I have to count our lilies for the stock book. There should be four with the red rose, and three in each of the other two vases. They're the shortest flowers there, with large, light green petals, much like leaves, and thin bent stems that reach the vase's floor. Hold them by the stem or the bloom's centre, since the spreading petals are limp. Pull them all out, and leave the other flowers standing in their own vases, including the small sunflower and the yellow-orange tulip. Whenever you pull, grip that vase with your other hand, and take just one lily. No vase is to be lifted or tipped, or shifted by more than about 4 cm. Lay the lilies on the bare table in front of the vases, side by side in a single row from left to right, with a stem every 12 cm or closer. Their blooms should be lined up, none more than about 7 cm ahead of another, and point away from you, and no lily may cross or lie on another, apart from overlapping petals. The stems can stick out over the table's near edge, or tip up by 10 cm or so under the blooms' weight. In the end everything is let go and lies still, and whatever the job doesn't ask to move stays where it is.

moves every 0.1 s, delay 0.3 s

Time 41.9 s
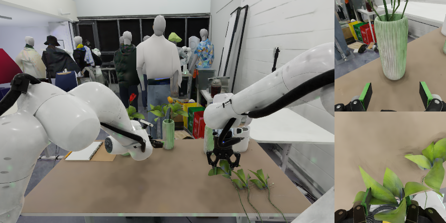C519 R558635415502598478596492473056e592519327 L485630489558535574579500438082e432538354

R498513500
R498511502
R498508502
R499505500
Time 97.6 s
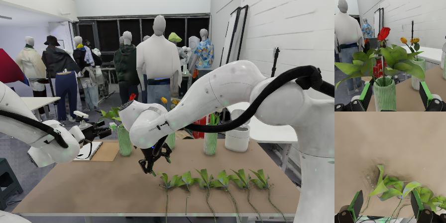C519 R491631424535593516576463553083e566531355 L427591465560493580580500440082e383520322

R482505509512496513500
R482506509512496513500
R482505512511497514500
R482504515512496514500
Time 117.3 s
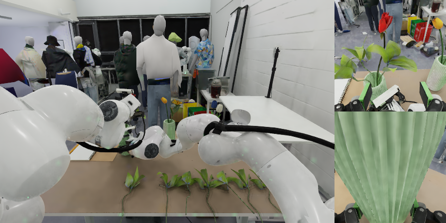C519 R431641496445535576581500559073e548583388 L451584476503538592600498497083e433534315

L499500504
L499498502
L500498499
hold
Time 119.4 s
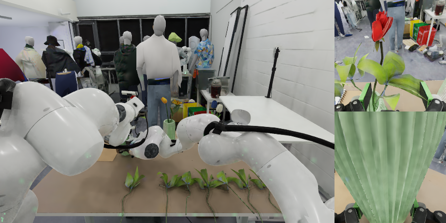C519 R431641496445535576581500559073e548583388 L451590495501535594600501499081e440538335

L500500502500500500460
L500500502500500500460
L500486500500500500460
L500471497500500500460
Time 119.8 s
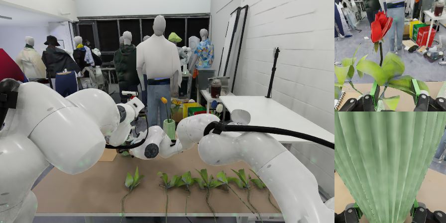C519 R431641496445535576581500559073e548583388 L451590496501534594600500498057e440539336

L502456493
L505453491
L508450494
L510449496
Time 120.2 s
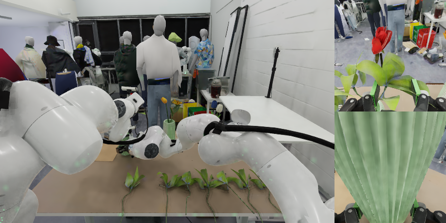C519 R431641496445535576581500559073e548583388 L451584496501533594600500499057e439538335

L510448497
L510448497
L510448497
L509448497e492495495
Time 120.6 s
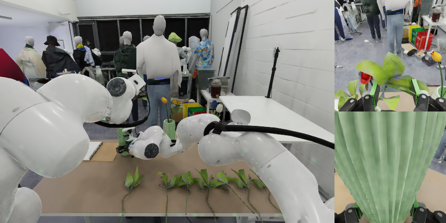C519 R431641496445535576581500559073e548583388 L455561494502534594600500498057e435534326

L504470498e493495498
L500493499
L498505500
hold
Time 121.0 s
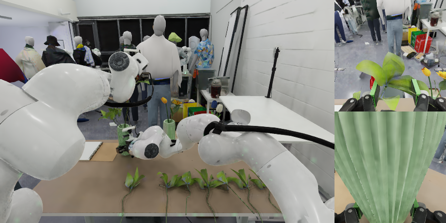C519 R431641496445535576581500559073e548583388 L459539493501534594600501498057e433533323

hold
hold
hold
hold
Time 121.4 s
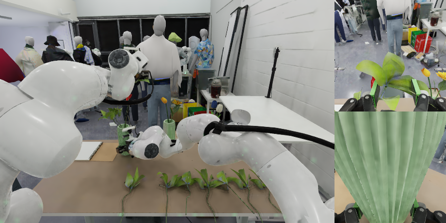C519 R431641496445535576581500559073e548583388 L459539493501534594600500498057e432532323

L496489482492500498490
L491479464484499497490
L491478456480500496490
L491490463482500496490
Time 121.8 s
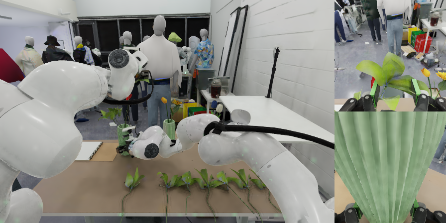C519 R431641496445535576581500559073e548583388 L458539492501536593600500499057e431532322

L494500478488500498490
L494503476488500498490
L493509471485499497490
L494507476489500497490
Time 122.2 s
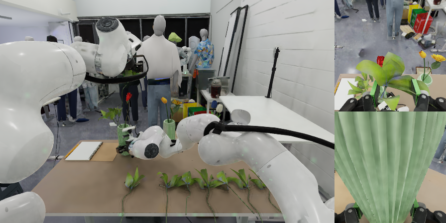C519 R431641496445535576581500559073e548583388 L455532476503558582600495500057e424528313

L494511480490500498490
L494523478488499498490
L493521477488499498490
L494519478489499498490
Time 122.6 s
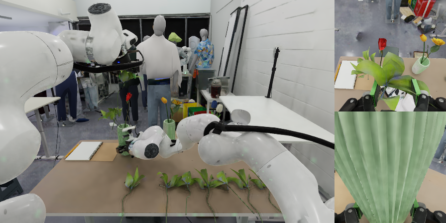C519 R431641496445535576581500559073e548583388 L452535466505571570600491502057e420528310

L494525477487499497490
L493525478488499497490
L494524479489500498490
L494527479489500498490e490497497
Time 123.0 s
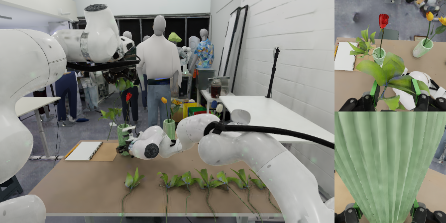C519 R431641496445535576581500559073e548583388 L450545456506583556599489505057e419527308

L494527481489499498490e490497499
L494528483489499497490
L494530485490499498490
L494531485490499498490
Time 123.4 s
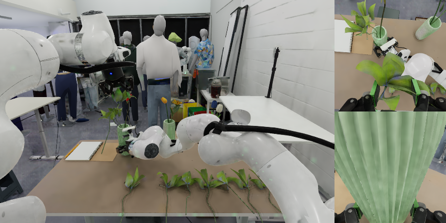C519 R431641496445535576581500559073e548583388 L447556446509591541599487508057e416527306

L495532486491500499490
L495532488492500498490
L495533489492499498490
L496522493495499499490
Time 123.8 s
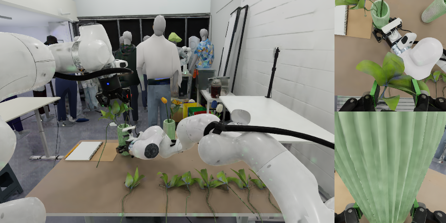C519 R431641496445535576581500559073e548583388 L445569439511596526598485511057e414526306

L497521494496500499490
L497527492494500499490
L495537490492499498490
L497523496495499499490
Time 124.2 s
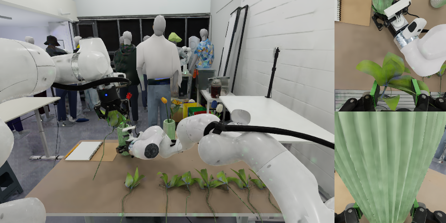C519 R431641496445535576581500559073e548583388 L443580435513598517598484513057e413526306

L497521495496500499490
L497527491494500499490
L495537489492500499490e490495509
L497524496495500499490e491496509
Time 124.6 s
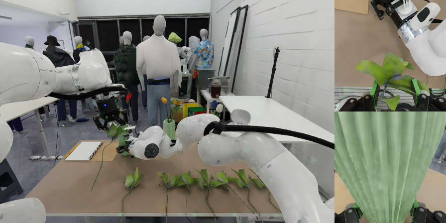C519 R431641496445535576581500559073e548583388 L442591431515599508597484515057e412525308

L497522495496499499490
L495527492494499500490
L495537489492499499490
L497524497495500499490
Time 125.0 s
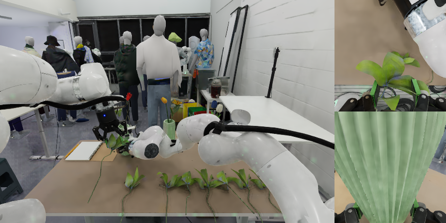C519 R431641496445535576581500559073e548583388 L441603427517598498597483516057e410524311

L497522498496500499490
L498527495495500500490
L497538493493499499490
L497523499496499499490
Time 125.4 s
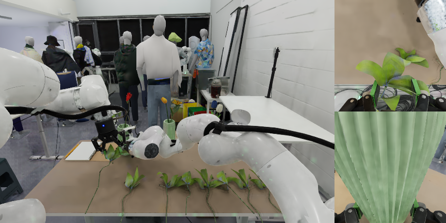C519 R431641496445535576581500559073e548583388 L439614423519598490597483519057e408523315

L498521500497500499490
L499527497496500500490
L498537497495499500490
L497521502
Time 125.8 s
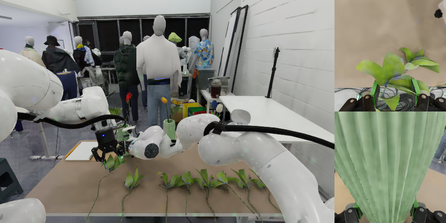C519 R431641496445535576581500559073e548583388 L438625421521596482596483520057e406521322

L499513502
L500515500500500501490
L499521500e490499516
L498517503499500500490
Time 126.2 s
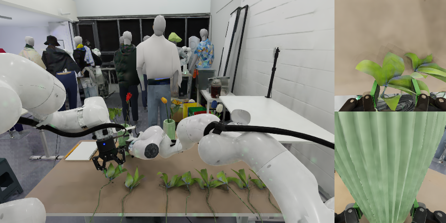C519 R431641496445535576581500559073e548583388 L438635420522595477596483522057e403521329

L499511502
L500509501
L500507501
L499507501
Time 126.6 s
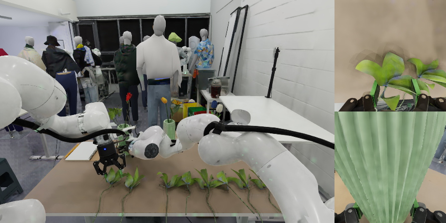C519 R431641496445535576581500559073e548583388 L438642420522595476596483522057e400521333

L499507501
L499509501
L500509501
L500506502499500501518
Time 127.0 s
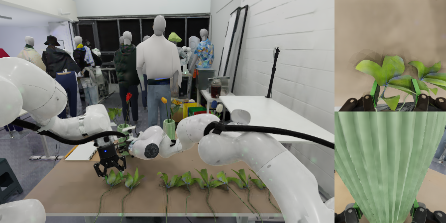C519 R431641496445535576581500559073e548583388 L438644420522595476596483522057e400521335

L499503501500500501518
L499501502500500500518
L499501501500500500512
hold
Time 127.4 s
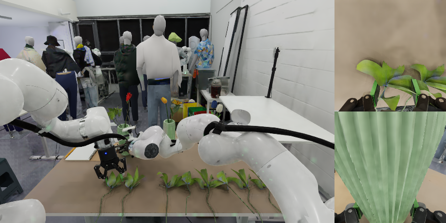C519 R431641496445535576581500559073e548583388 L438647420522595476596483522060e399521337

hold
hold
L497479504
L494458507501500500500
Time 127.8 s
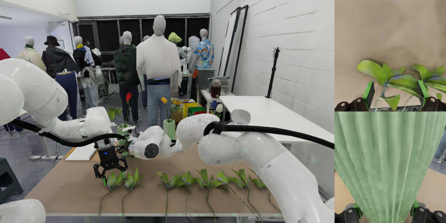C519 R431641496445535576581500559073e548583388 L438647420522595476596483522075e399521336

L490451509505502498494
L489462509508503496494
L486476513510503494500
L485477516512503493500
L484480517515504492500
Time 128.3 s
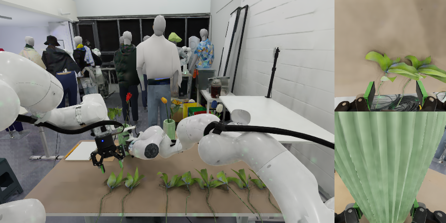C519 R431641496445535576581500559073e548583388 L435632424523595481596481519071e402521328

L484483517517505491500
L484485518517504491500
L484484519517504491500
L484484519517505491500
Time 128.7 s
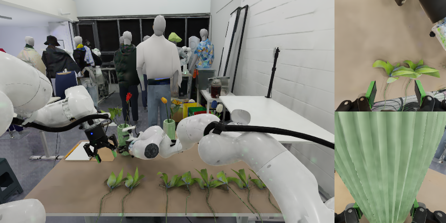C519 R431641496445535576581500559073e548583388 L428622432532595498594468509068e403521320

L484483518517505491500
L484484518516505491500
L485483519517505491500
L484485520517505491500
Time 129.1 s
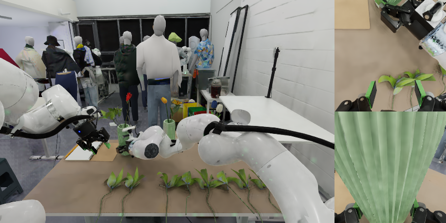C519 R431641496445535576581500559073e548583388 L421615440544588518590456493068e402521315

L484487520517505491500
L484488520517505491500
L484487521517505491500
L484488520517505491500
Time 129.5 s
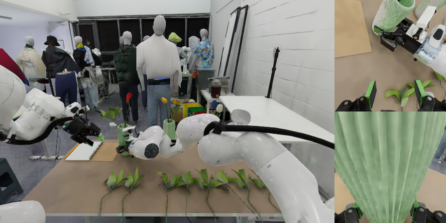C519 R431641496445535576581500559073e548583388 L414608449557575535582449474068e398521315

L484489521517505490500
L484490521517505490500
L484490521517505491500
L483489521517505491500
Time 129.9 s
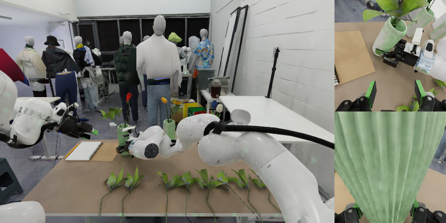C519 R431641496445535576581500559073e548583388 L406603457568556547573448456068e393520322

L483488520517505491500
L483489521517505491500
L485489521517505491500
L490490522517505491500
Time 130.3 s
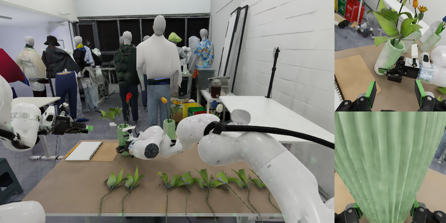C519 R431641496445535576581500559073e548583388 L399599466578534553563452438068e386520333

L495491520516504492500
L499494513510502495500
L505495509506501497500
L508494507506502497500
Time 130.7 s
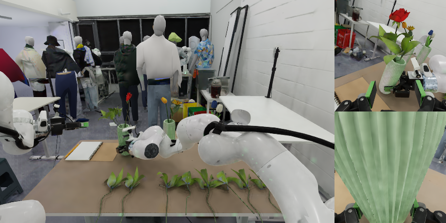C519 R431641496445535576581500559073e548583388 L394595474585511552552462424068e379523346

L510497508506502497500
L506500508505501498500
L505497506504500498500
L506496505503501498500
